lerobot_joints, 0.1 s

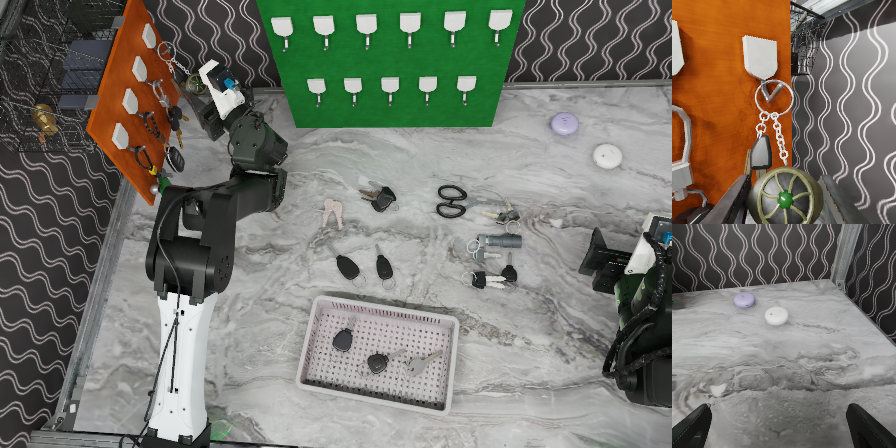R joints -2 90 14 57 6 5, 364 -343 88, 93 -16 -33, -18 -98 -4, 90. L joints -9 146 95 76 -56 22, 604 360 196, 61 75 24, 78 -63 -3, 47. Camera -3 -1 868, 44 13 -89, 7 -99 -11
{"right_j1.pos": -2.3, "right_j2.pos": 89.8, "right_j3.pos": 13.9, "right_j4.pos": 56.8, "right_j5.pos": 6.3, "right_j6.pos": 4.7, "right_grip.pos": 100, "left_j1.pos": -9.1, "left_j2.pos": 145.8, "left_j3.pos": 94.9, "left_j4.pos": 75.7, "left_j5.pos": -56.4, "left_j6.pos": 21.5, "left_grip.pos": 52}

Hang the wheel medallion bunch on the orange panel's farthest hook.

{"right_j1.pos": -2.3, "right_j2.pos": 89.8, "right_j3.pos": 13.9, "right_j4.pos": 56.8, "right_j5.pos": 6.3, "right_j6.pos": 4.7, "right_grip.pos": 100, "left_j1.pos": -9.1, "left_j2.pos": 145.8, "left_j3.pos": 94.5, "left_j4.pos": 75.3, "left_j5.pos": -56.4, "left_j6.pos": 21.1, "left_grip.pos": 48}
